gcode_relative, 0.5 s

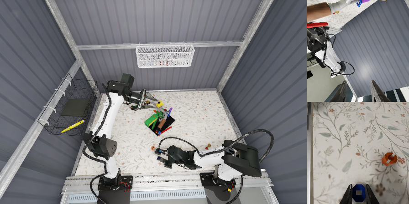R 125 41 30, 22 73 -65, 96 -28 0, 21. L 305 57 369, -10 -92 -37, 84 -27 47, 37. Camera -118 74 898, 64 -1 -77, -3 -100 -1

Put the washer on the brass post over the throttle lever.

T1 G91 G1 X-59.8 Y-3.5 Z36.2 A2.2 B0.7 C0.1 S0.0
T2 G91 G1 X0.2 Y-0.1 Z-0.1 A0.0 B0.0 C0.0 S37.9
